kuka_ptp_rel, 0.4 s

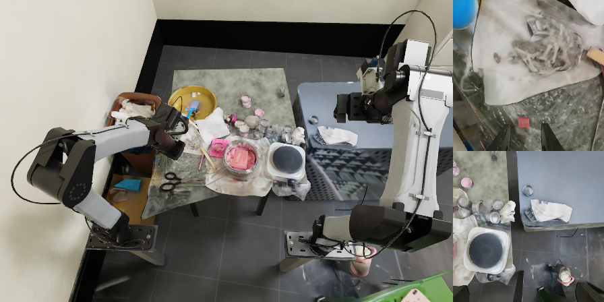R joints -12 76 98 -84 -6 -10, 273 -348 306, 48 0 -88, 1 -100 0, 92. L joints -25 91 51 -32 -1 2, 298 174 39, 30 -12 -95, -44 -90 -3, 29. Camera -166 -30 821, 52 2 -86, 4 -100 0

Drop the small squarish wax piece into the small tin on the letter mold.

L: PTP_REL {A1 0.07, A2 0.03, A3 -0.02, A4 0.06, A5 -0.01, A6 0.04}
L: GRIP(30.3)
